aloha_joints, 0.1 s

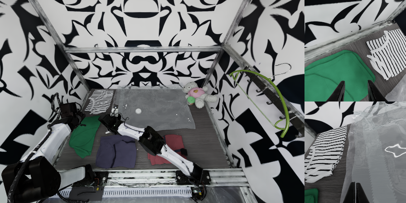R joints 62 158 135 -11 42 47, 426 237 62, 88 22 -42, 6 -93 -35, 1. L joints 14 75 51 -25 -18 -44, 331 442 149, 52 45 -72, 82 -49 29, 35. Camera -54 -57 801, 63 -1 -78, -1 -100 0
[0.243, 1.300, 0.891, -0.436, -0.311, -0.775, 0.40, 1.085, 2.749, 2.348, -0.197, 0.736, 0.823, 0.01]

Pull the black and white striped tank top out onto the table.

[0.243, 1.300, 0.891, -0.436, -0.311, -0.775, 0.41, 1.084, 2.749, 2.351, -0.202, 0.736, 0.827, 0.00]
